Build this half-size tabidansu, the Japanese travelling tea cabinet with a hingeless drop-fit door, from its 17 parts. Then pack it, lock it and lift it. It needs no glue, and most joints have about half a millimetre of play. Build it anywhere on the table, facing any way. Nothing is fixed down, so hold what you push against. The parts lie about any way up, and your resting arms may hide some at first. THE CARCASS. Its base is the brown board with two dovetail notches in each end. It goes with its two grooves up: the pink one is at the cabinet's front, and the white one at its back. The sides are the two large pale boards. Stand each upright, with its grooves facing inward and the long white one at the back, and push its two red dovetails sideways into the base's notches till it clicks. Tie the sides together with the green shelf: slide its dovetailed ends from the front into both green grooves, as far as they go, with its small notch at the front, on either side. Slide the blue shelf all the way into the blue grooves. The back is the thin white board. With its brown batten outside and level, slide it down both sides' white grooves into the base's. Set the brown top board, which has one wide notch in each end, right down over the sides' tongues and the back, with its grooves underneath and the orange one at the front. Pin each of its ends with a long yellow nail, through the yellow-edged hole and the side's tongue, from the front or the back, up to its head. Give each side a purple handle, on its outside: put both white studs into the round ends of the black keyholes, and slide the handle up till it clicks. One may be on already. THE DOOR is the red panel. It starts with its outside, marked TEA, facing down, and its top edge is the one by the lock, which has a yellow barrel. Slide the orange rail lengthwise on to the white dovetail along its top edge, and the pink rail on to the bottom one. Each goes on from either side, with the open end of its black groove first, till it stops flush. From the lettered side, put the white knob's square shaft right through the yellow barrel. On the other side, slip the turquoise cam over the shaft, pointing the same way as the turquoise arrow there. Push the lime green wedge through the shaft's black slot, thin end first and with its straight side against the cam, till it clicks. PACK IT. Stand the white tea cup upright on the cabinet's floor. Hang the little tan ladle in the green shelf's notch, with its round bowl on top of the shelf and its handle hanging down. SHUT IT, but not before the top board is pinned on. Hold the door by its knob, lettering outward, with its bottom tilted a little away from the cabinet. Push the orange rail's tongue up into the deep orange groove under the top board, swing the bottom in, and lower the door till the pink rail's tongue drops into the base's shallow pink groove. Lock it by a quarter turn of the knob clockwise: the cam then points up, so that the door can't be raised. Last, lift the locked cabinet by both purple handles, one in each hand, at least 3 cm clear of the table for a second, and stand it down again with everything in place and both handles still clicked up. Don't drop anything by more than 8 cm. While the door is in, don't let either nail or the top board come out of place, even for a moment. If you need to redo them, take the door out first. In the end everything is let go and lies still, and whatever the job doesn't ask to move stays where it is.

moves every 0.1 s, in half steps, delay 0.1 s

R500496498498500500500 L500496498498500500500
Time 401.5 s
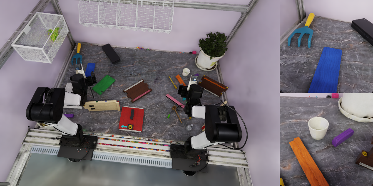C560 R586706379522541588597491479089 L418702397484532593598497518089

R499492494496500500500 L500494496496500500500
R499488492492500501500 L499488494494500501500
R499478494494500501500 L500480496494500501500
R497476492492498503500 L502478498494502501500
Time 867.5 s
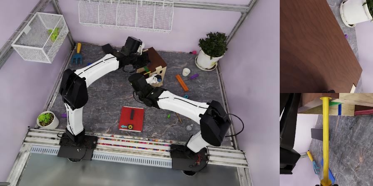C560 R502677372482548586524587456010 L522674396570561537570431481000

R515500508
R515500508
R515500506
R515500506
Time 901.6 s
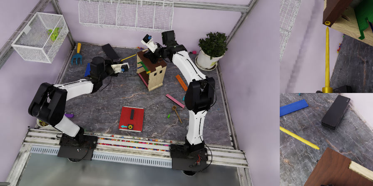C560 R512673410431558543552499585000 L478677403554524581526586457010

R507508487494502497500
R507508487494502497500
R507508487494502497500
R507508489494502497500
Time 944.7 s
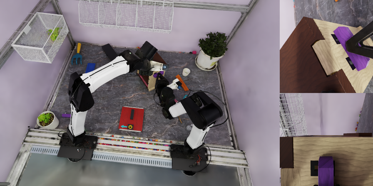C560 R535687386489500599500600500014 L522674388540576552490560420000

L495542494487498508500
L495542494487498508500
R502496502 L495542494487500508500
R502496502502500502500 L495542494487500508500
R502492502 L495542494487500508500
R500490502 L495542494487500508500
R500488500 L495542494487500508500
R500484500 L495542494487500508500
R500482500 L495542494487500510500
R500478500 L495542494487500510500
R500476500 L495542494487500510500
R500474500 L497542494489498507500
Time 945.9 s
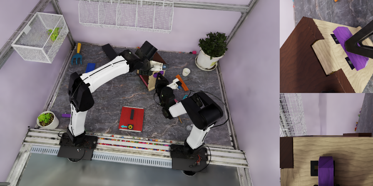C560 R535687386489501599501600500014 L522674388540576551490559420000

R502470500 L497542494489500507500
R502468500 L497542494489498507500
R500468500506500503500 L497542494489500507500
R500468500506500503500 L497542494489500507500
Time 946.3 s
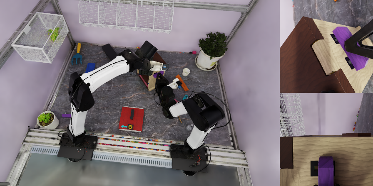C560 R535687386489502599502600498014 L522674388540576551490559420000

R500468500509500505500 L497542494489500507500
R500468500509500505500 L497542494489500507500
R500468500509500505500 L497542494489500507500
R502468500509500505500 L497542494489500507500
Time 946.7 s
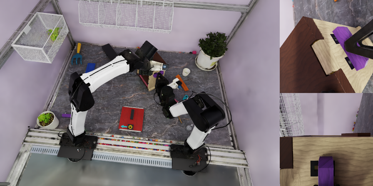C560 R535687386489503599502600497014 L522674388540576551490559420000

R500468500509500505500 L497542494489500507500
R500468500509500505500 L497542494489500507500
R500466500509500505500 L497542494489500507500
R500466500511500505500 L497542494489500507500
R500466500511500507500 L497542494489500507500
R500464500511500507500 L497542494489500507500
R500462500513500507500 L497542494489500507500
R498462500513500507500 L497542494489500507500
R498462500513500507500 L497542494491500507500
R498460500515500508500 L497542494489500507500
R500460502515500508500 L497542494489500507500
R500460502513500509500 L497542494489500507500
R500460502513500509500 L497542494489500507500
R498462500513500509500 L497542494489500507500
R498462500513500507500 L497542494489500507500
R500464500513500507500 L497542494489500507500
R500466502513500507500 L497542494489500507500
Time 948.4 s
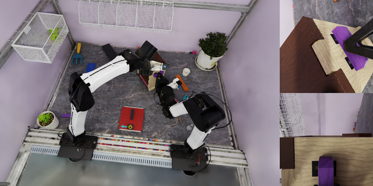C560 R535687386489502599502600498014 L522674388540576551490559420000

R500466502513500507500 L497542494489500507500
R500466500511500507500 L497542494489500507500
R500468500511500507500 L497542494489500507500
R500468500511500507500 L497542494491500507500
R500464500513500509500 L495542492489500509500
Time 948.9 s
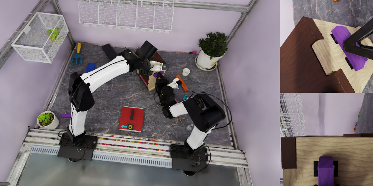C560 R535686386489501599502600499014 L522674388540576551490559420000

R500464500513500509500 L493544491489498509500
R500464500511500507500 L491542489489498511500
R500462500513500509500 L488544487487498512500
R500458500513500509500 L485544488487498513500
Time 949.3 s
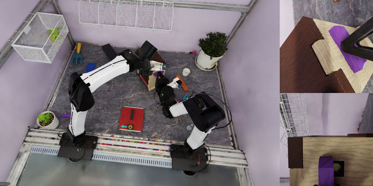C560 R535685386489499599501600501014 L522674388540576551490558419000

R500452500515500510500 L482544486487498513500
R500446500517500510500 L480544484488498515500
R500442500519500512500 L478544482486498516500
R500442500519500512500 L478544482486498516500
R500442500519500512500 L478544482488498515500
R500442500519500512500 L480544482486498516500
R500442500519500512500 L478544482486498516500
R500444500519500512500 L478544482488496515500
R500444500519500510500 L480544482488498515500
R502446500517500510500 L478546484488498515500
R502446500517500510500 L478546486488498515500
R500448498517500510500 L478546484488498515500
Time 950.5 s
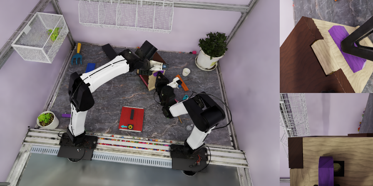C560 R535684386489499599501600501014 L522674388539577551491558419000

R500450498517500510500 L480546482486498516500
R502452498515500510500 L480548484486498516500
R504454498515502510500 L480548484486498516500
R502456498515500510500 L480550484486498516500
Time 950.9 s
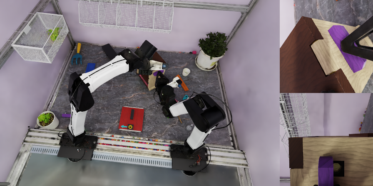C560 R535684386489499599501600501014 L522673389539576551491559420000

R502458498515500510500 L480550482486498516500
R504458498517502510500 L480552482486498516500
R502458496517500510500 L480552482486498516500
R502458496517500510500 L480552484486498516500
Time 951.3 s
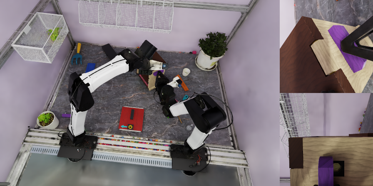C560 R534683386489499599501600501014 L521673389539576551491559420000

R504460498517502510500 L480552482486498516500
R504464498515502510500 L480552482486498516500
R504468498513502511500 L480552484486498516500
R506474497513502509500 L480552484486498516500
R506478497511502509500 L480552484486498516500
R506482497509502509500 L482552482486498516500
R506488497509502507500 L480552482486498516500
R506492497507502507500 L480552484486498516500
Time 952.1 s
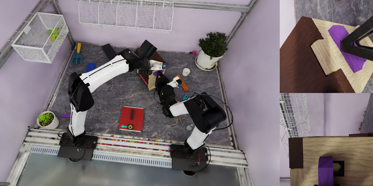C560 R534683387489499599501600501014 L521673389539576551491559420000

R506496497507502507500 L480552484486498516500
R506500497505502508500 L480552484486498516500
R506506497503502506500 L480552482486498516500
R508510495503502508500 L480552482486498516500
R508514495503502508500 L480552482486498516500
R508514495503502508500 L480552484486498516500
R508514495503502508500 L480552484486498516500
R508512495503502506500 L480552484486498516500
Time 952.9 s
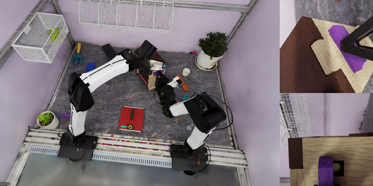C560 R534683387489499599500600501014 L521673389539576551491559420000

R508514495503502506500 L480552482486498516500
R508514495503502506500 L480552482486498516500
R508514495503502506500 L482552482486498516500
R508512495503502506500 L480552484486498516500
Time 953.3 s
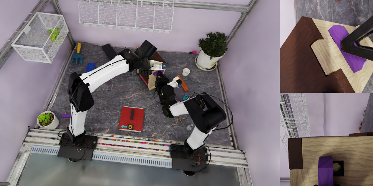C560 R534683387489499599499600501014 L521673389539576551491559420000

R508510495 L480552484486498516500
R505508493 L480552484486498516500
R505506493 L482550484486498516500
R504504496 L480548486488498515500
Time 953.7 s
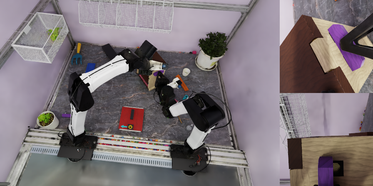C560 R535684386490498599496600501014 L521674388539577550491558419000

R504500498 L481546488490498515500
L483544492492498515500
L483544492492498515500
R502498498502500498529 L483544492492498515500
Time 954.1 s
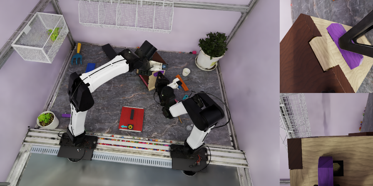C560 R535685386490498599496600502014 L521674388539578550491557418000

R502498498502500498529 L483544492492498515500
R500508500498500496516 L483544492492498515500
R498526500491498493500 L483544492492498515500
R498526500491498493500 L483544492492498515500
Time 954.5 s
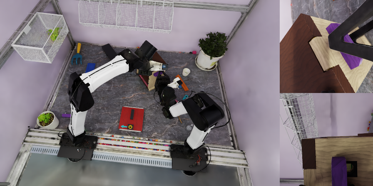C560 R535681386490492599493600507042 L521674388539578550491557418000

R498524500491498493500 L483544492492498515500
R498524500491498493500 L483544492492498515500
R498524500491498493500 L481544492492498515500
R498524500491498493500 L481544492492498515500
R498524500491500493500 L481544492492498515500
R498522500491500493500 L483544492492498515500
R498522500491500493500 L483544492492498515500
R498522500491500495500 L483544492492498515500
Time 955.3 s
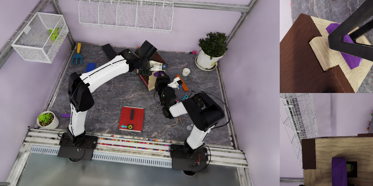C560 R535681386490492599494600507042 L521674388539578550491557418000

R498522500491500495500 L483544492492498515500
R498522500491500495500 L483544492492498515500
R498520500494500497500 L483544492492498515500
R498516500494500497500 L481544492492498515500
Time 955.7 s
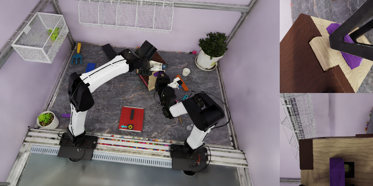C560 R536682386490494599495600506042 L521674388539578550491557418000

R498510498 L481544492492498515500
R498510498 L481544492492498515500
R500504498 L483544492492498515500
L483544492492498515500
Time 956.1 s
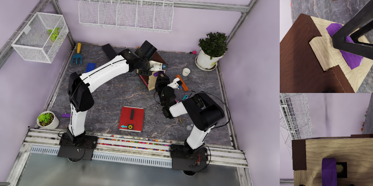C560 R536684386490497599496600503042 L521674388539578550491557418000

L483544492492498515500
R503498492 L485536494491496513500
R506498483502502502500 L487526495495496511500
R509498475502504502500 L490516499497496508500
R511490473504506502500 L492508501499494506500
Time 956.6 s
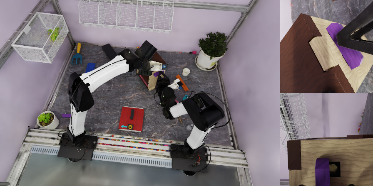C560 R537686385491499600498600501042 L521674388539578550491557418000

R501492472502500496500 L490500501499494506500
R491498471499494490500 L490492501498494504500
R493506473492490479500 L490476501500494504500
R497512476487486471500 L494462503
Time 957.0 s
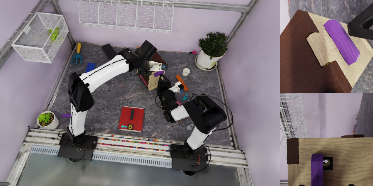C560 R538688381492501600501600499042 L520674386537580548490554417000

R504510483484486468500 L475454493504496502500
R509512491484486466500 L462440486508496497500
R509518495484490470500 L460430486511496493500
R509520495483490470500 L447436480509498493529
